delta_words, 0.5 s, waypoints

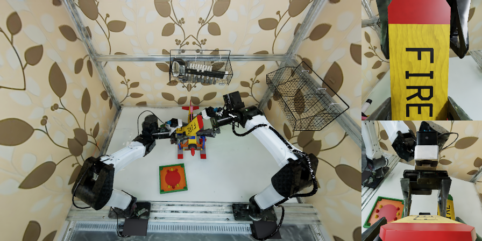R 65 536 411, -95 32 -7, -14 -20 97, 80. L 22 589 424, 98 9 15, 13 21 -97, 62. Camera 871, -2 77 64, 100 2 0

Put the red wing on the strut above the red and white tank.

R left 1 down 3 away 6 tipaway 1 cw 1 open 1 L right 0 close 41
